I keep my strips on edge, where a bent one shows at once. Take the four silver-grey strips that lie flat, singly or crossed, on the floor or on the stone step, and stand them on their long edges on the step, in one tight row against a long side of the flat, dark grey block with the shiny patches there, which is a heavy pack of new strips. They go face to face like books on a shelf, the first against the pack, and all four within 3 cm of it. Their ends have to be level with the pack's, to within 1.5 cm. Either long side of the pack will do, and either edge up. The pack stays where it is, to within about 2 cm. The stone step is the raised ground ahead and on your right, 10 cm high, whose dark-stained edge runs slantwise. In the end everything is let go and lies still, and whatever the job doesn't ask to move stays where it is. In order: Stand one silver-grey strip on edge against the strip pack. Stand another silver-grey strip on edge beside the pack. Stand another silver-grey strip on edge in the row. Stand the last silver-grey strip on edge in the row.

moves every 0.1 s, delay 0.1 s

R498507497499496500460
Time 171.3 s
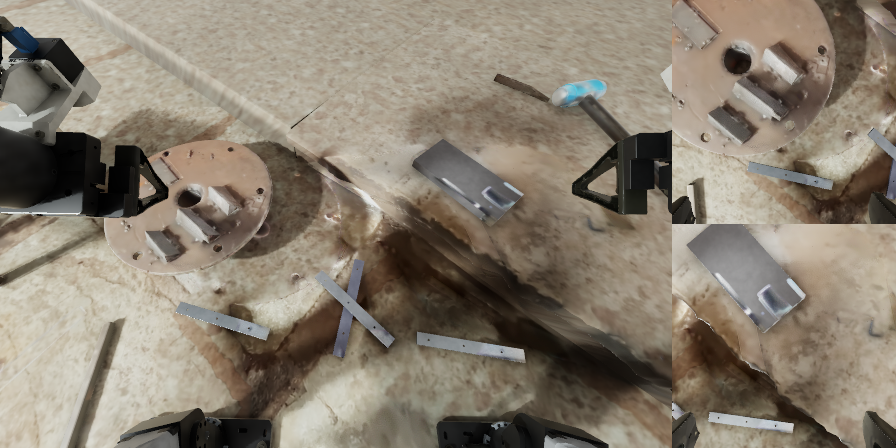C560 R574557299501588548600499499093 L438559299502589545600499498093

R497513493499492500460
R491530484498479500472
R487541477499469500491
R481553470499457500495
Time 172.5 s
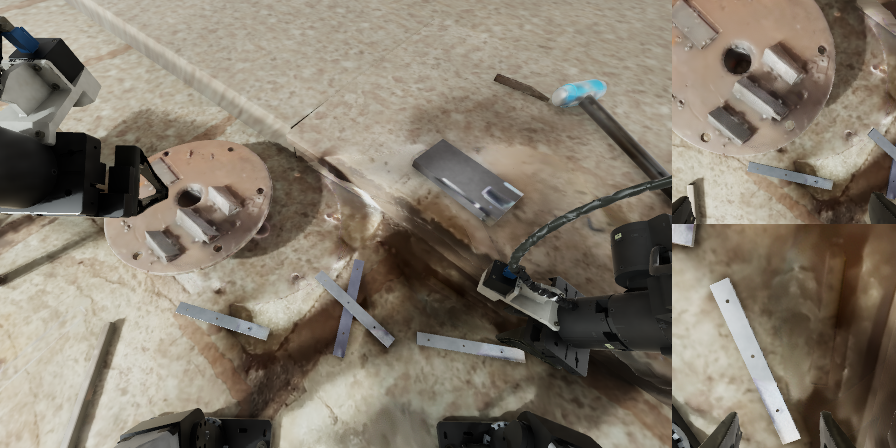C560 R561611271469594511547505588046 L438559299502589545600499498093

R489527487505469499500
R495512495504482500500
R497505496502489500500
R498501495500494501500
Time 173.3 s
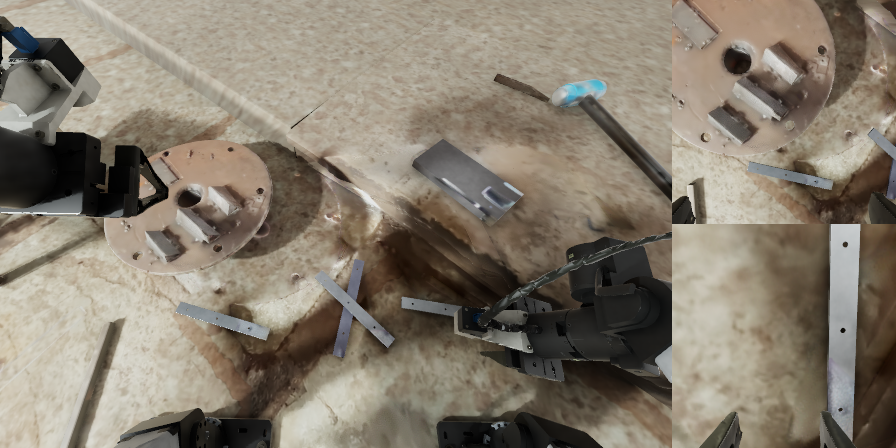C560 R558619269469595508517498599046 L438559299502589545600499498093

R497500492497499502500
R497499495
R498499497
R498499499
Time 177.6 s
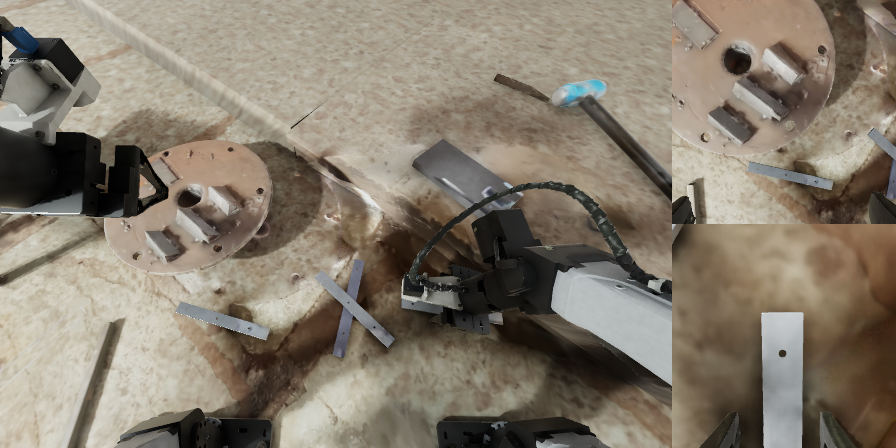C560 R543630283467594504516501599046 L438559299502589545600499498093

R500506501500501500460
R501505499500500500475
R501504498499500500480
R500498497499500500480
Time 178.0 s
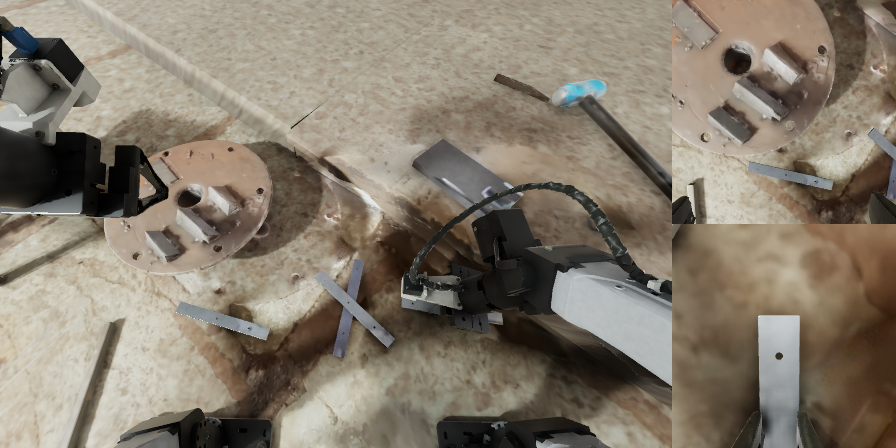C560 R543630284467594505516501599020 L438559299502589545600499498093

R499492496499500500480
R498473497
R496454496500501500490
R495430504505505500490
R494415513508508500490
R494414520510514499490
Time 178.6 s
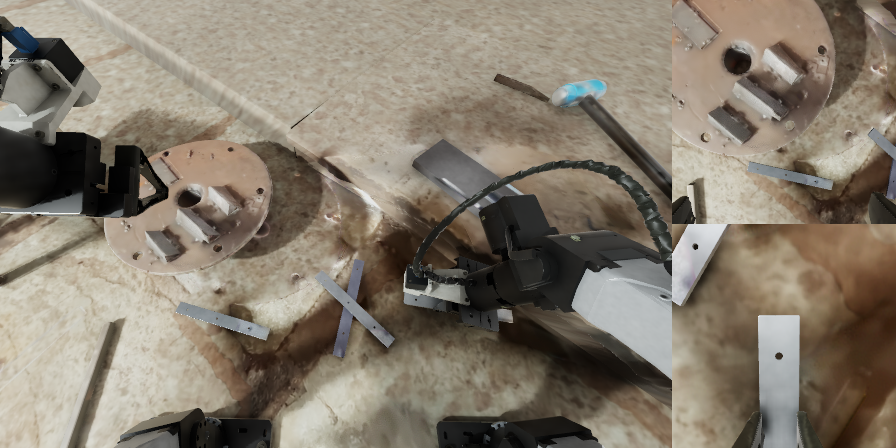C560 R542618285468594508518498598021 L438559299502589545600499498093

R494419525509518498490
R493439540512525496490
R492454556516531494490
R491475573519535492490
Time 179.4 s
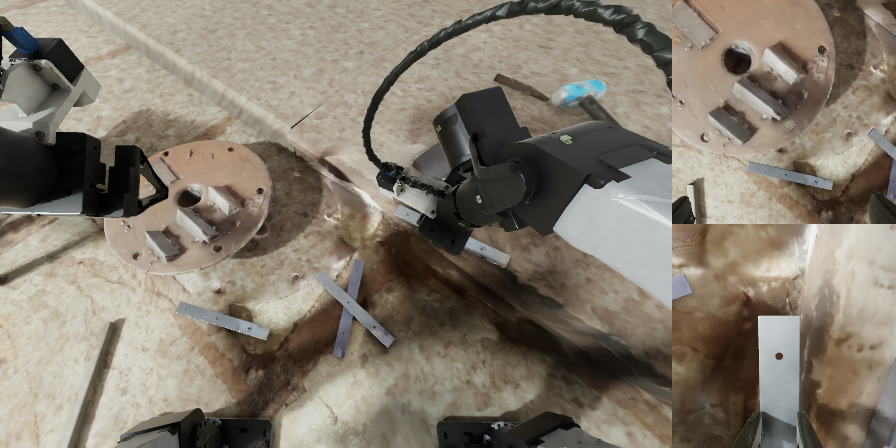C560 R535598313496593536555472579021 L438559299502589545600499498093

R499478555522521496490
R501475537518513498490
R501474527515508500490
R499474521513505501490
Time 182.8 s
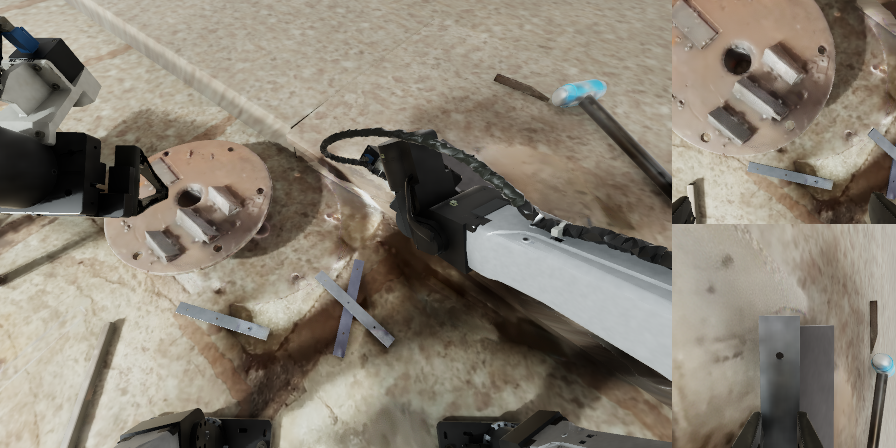C560 R539597336531555577546420538021 L438559299502589545600499498093

R516519507499502495490
R515524504496502494490
R511523501496501495490
R507520501496501495490
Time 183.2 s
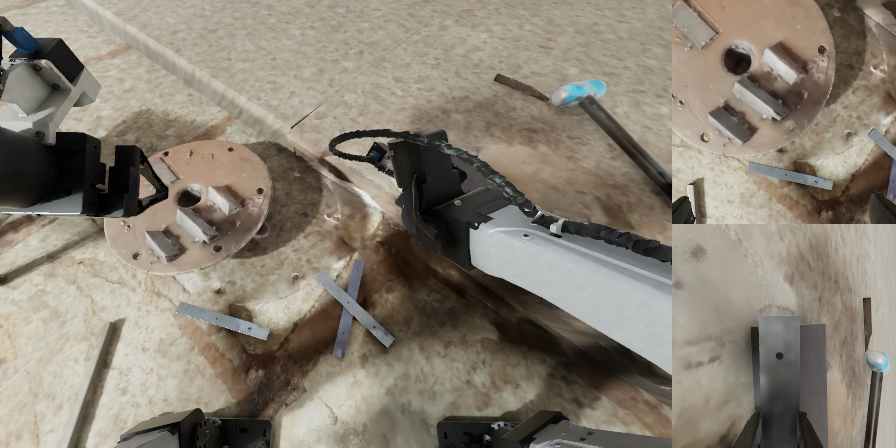C560 R542597338533553578546419536021 L438559299502589545600499498093

R506517500497500496490
R506516500497500496490
R506516500497500496490
R506516499496501496490
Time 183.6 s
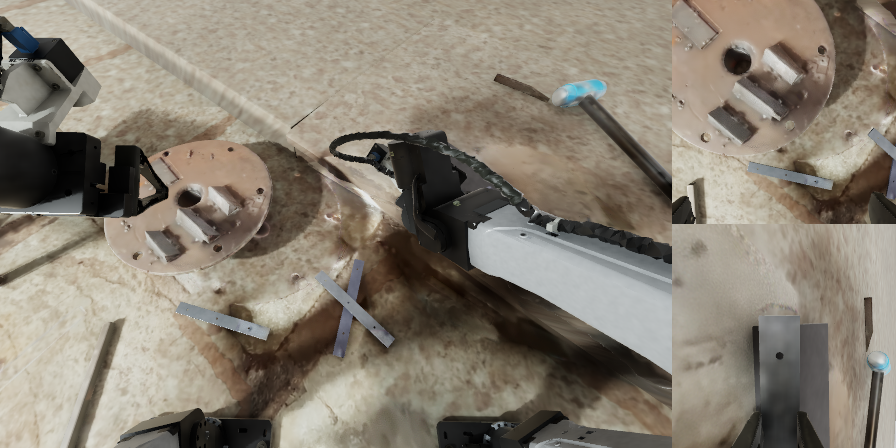C560 R542598338533553578546419536021 L438559299502589545600499498093

R505515499496501497490
R504509499498501497490
R503504499
R503502499
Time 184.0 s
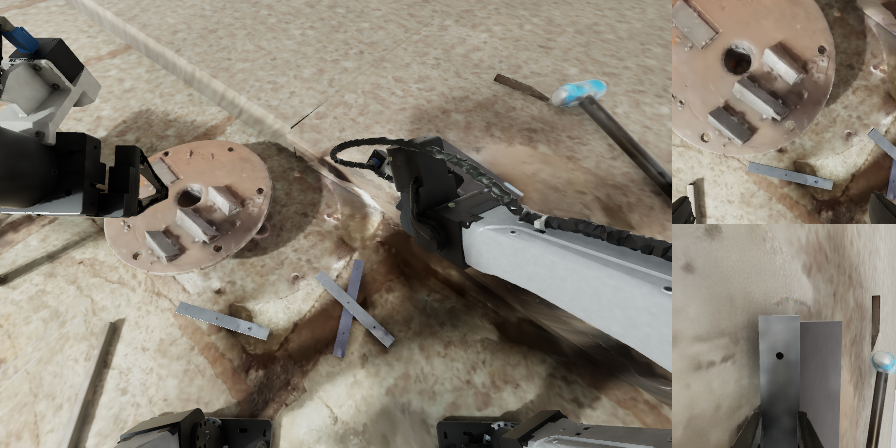C560 R543601338535554576544418538021 L438559299502589545600499498093

R502502499
R502502499
R501502499
hold
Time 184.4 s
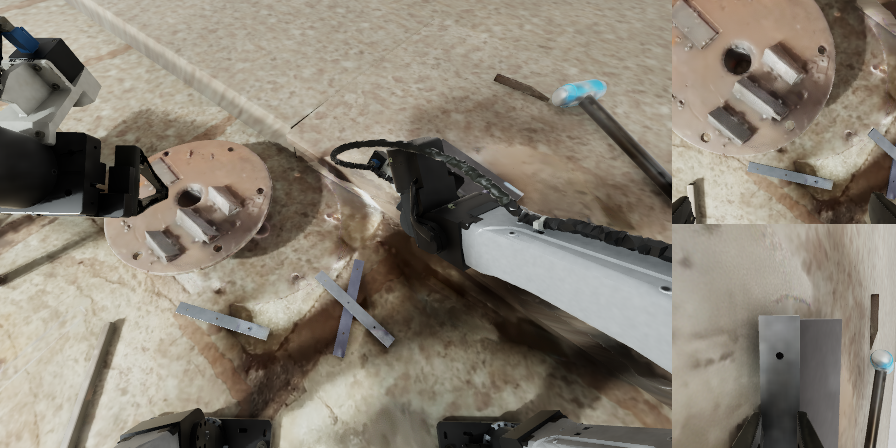C560 R544601338536554576543418538021 L438559299502589545600499498093

hold
hold
hold
R499506496495499502514
R498512493492498504507
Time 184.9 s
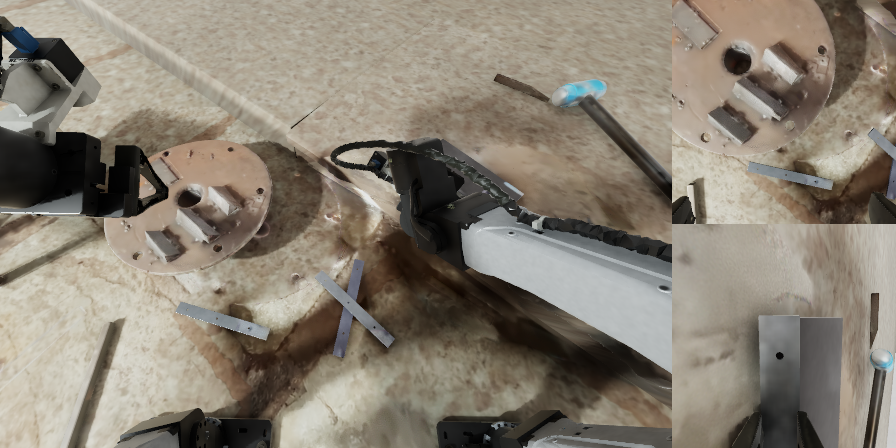C560 R544602338536554576543418538021 L438559299502589545600499498093

R498512493489497507513
R497514492485496510505
R498514493482496513513
R498514492480496515510
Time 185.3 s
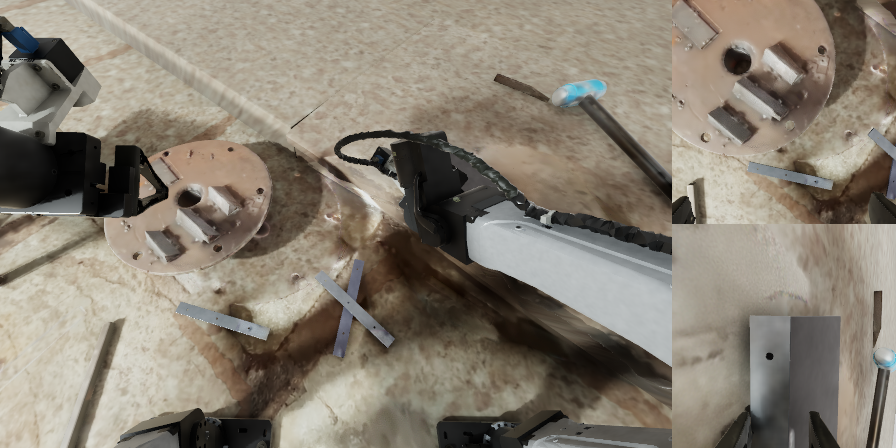C560 R545601339535557574546420540036 L438559299502589545600499498093

R498514492479496517515
R497514491478496518510
R496515491478496518514
R496514491478496517509
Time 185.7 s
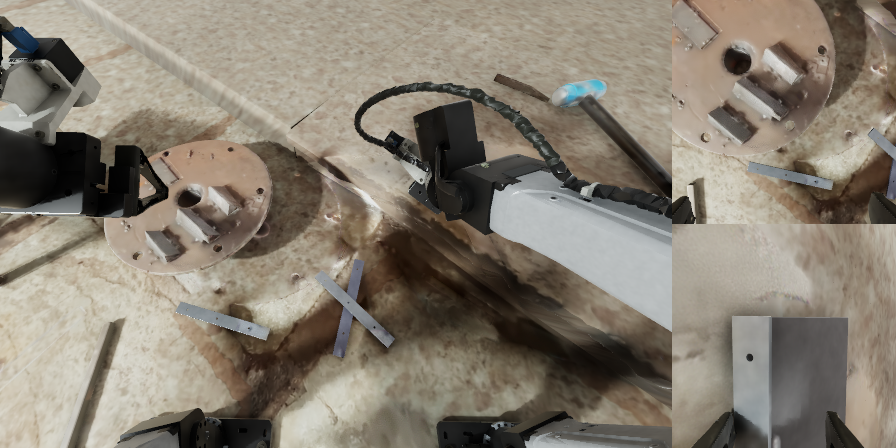C560 R547600340526568569555431547052 L438559299502589545600499498093

R497514491479497517514
R497514491479497517510
R498512493480498516514
R498511493481498516509
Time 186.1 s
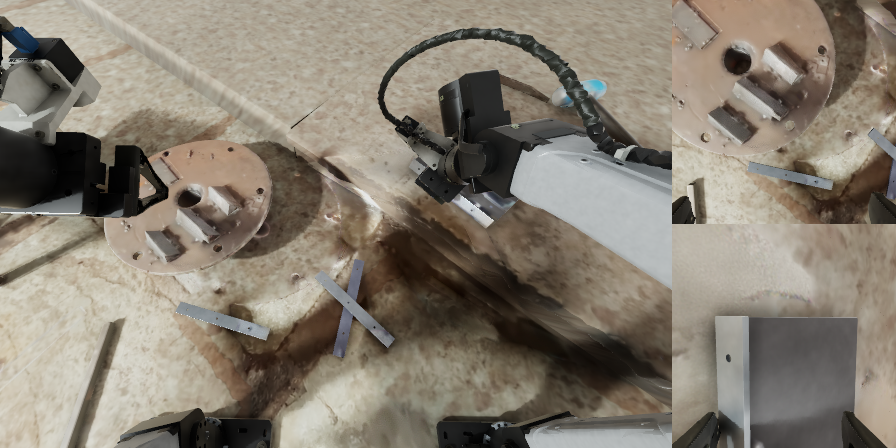C560 R549600342514580558564448556072 L438559299502589545600499498093

R499509495483499514509
R499506496486499512505
R499503497489499510505
R498500498491499509500
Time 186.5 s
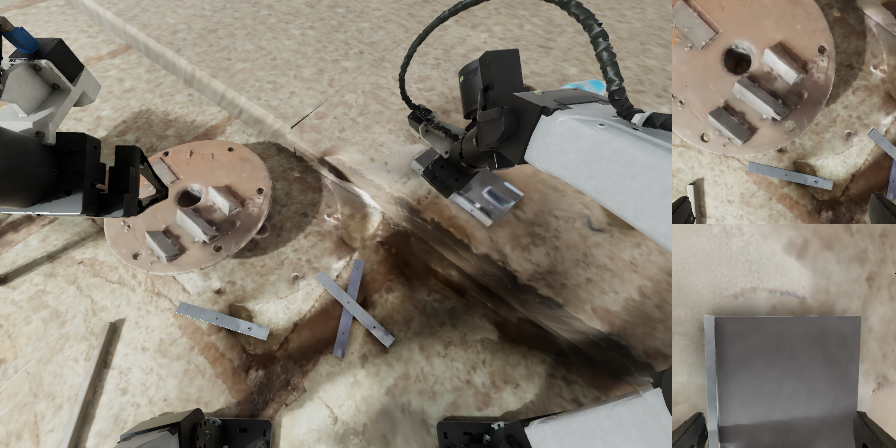C560 R552600344506587550569461560083 L438559299502589545600499498093

R499498500494499507500
R499497502496499506500
R499498501497499505500
R500499502498499504500
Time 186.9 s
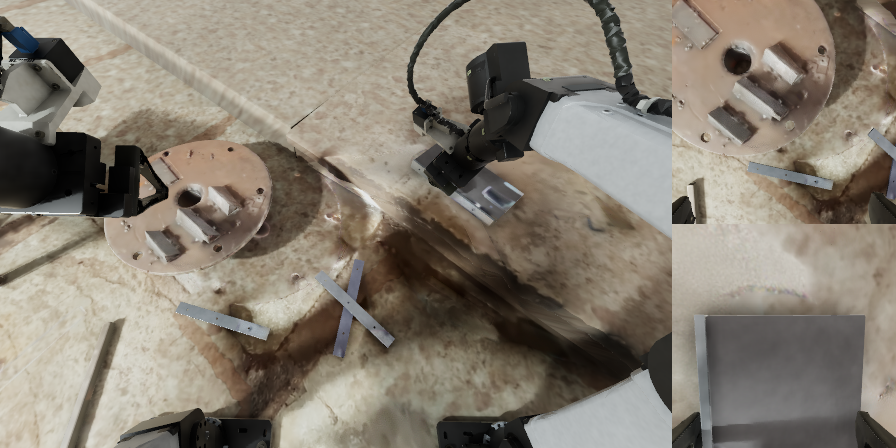C560 R552601345503589546571466562085 L438559299502589545600499498093

R500498502499499503500
R500498502
R500498501
R500498501
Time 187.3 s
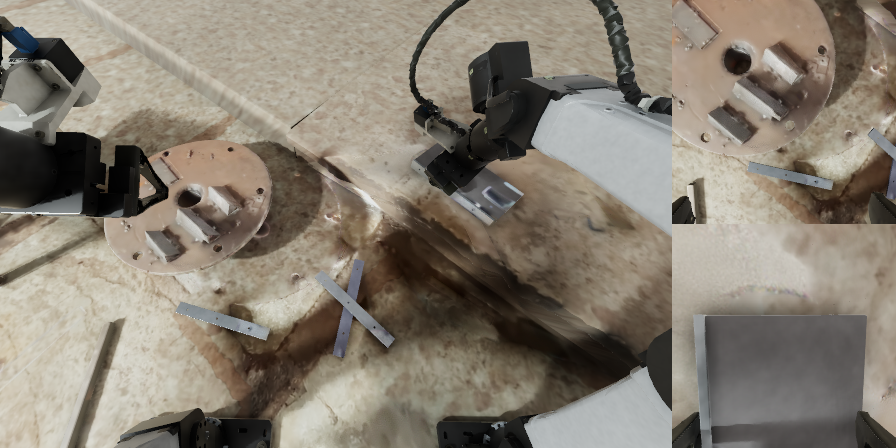C560 R552601345501589545572468562085 L438559299502589545600499498093

R500498502
R499498501
R499498501
R500498501
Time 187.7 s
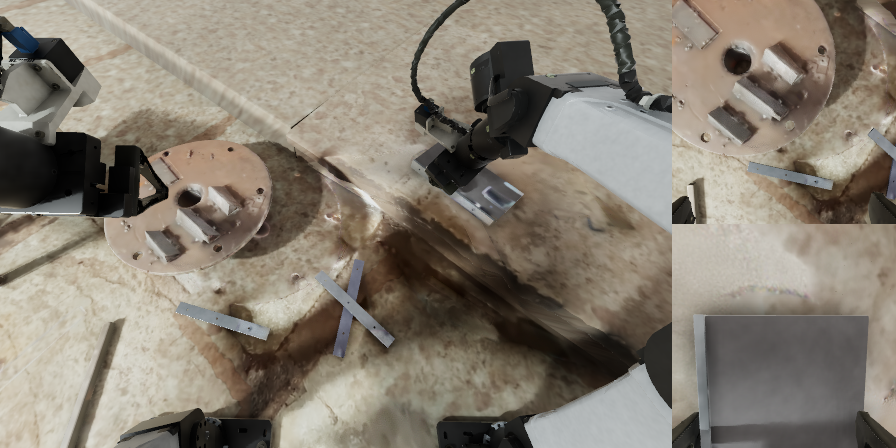C560 R552601345500590544572470563085 L438559299502589545600499498093

R500497501
R500497501
R500497501
R500498501
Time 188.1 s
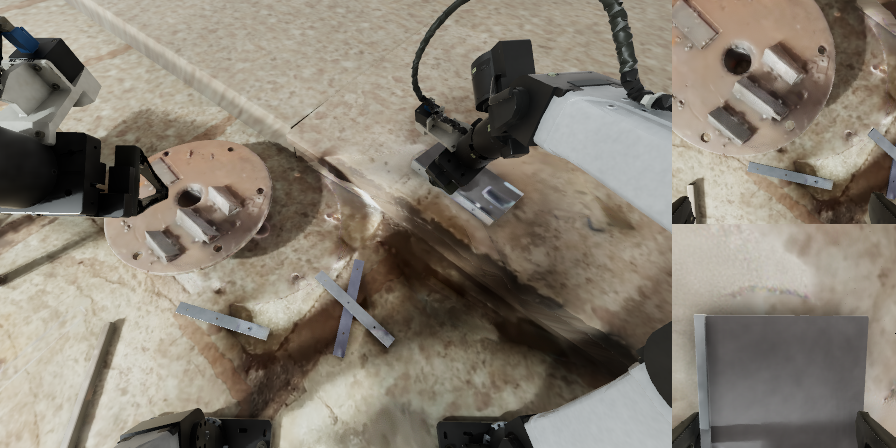C560 R552601345499590544572470563085 L438559299502589545600499498093

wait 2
R496497498
R493495495
R489494492
R486492488
R485487485
R483482483
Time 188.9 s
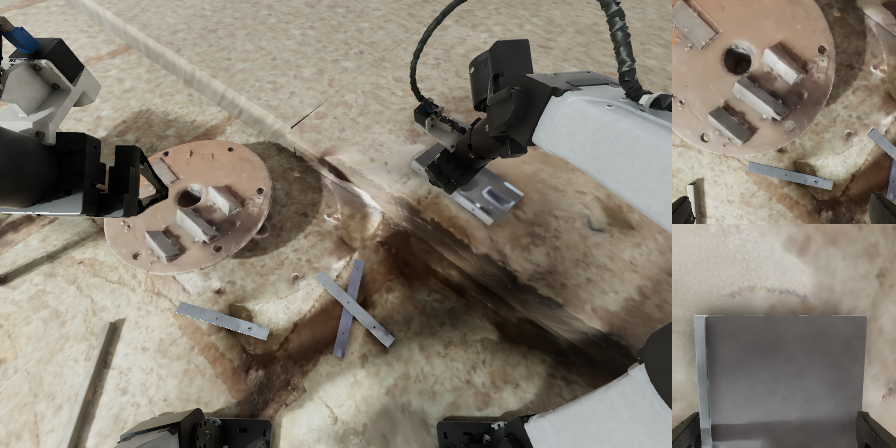C560 R552600345501590544571468562085 L438559299502589545600499498093

R484467482
R486454482498500502500
R473456467496500504461
R459470447492499506461
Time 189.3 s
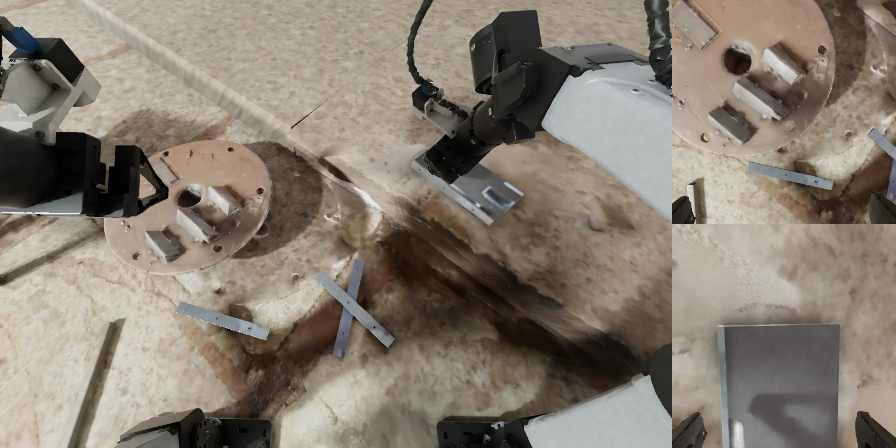C560 R549589345502588548572465561076 L438559299502589545600499498093

R446499427487497508479
R442517421485497509500
R445535421484498509500
R446542426484500510500
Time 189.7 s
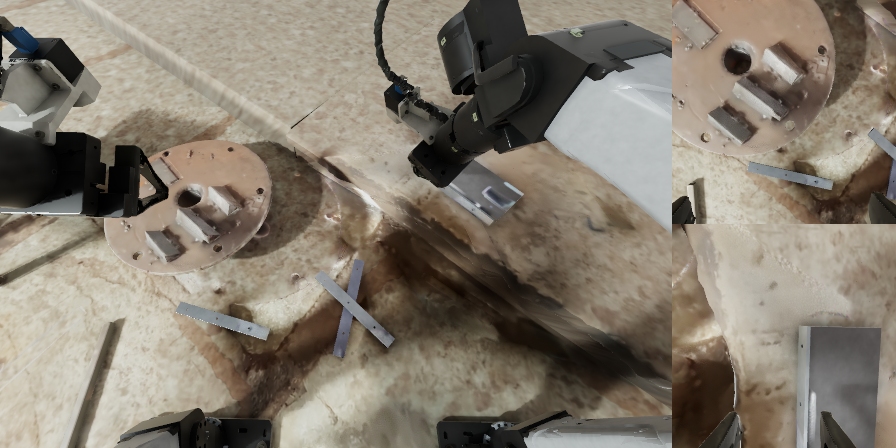C560 R535584332496589546570470564046 L438559299502589545600499498093

R448547432486500510500
R449548438489501511500
R451550442491501511500
R451552445491501511500
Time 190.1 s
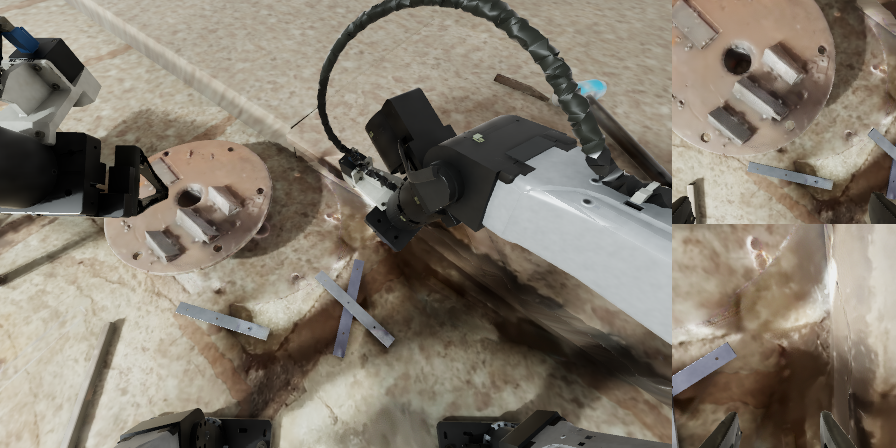C560 R517600310489594532569484571046 L438559299502589545600499498093

R455548452492501511500
R459544457493502511500
R469534467494502509500
R477528473494502506500
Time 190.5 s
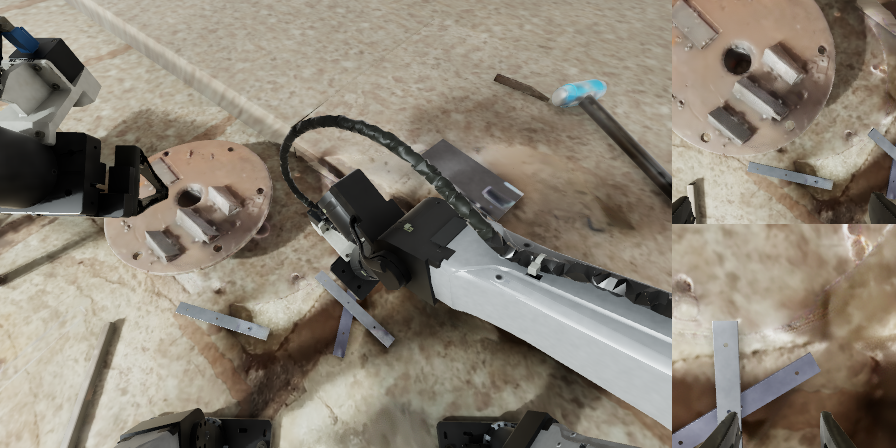C560 R504614297481594528569492572046 L438559299502589545600499498093

R487519480494502504500
R494514483494501502500
R499513483494500501500
R501513482494500500500
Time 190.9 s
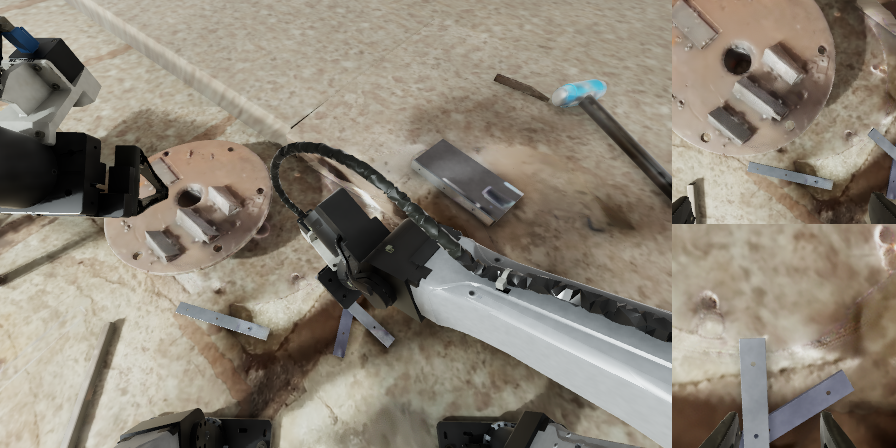C560 R499617296477593529571495571046 L438559299502589545600499498093

R502514482493499499500
R502513482493499499500
R502510484494499499500
R502508488496499499500
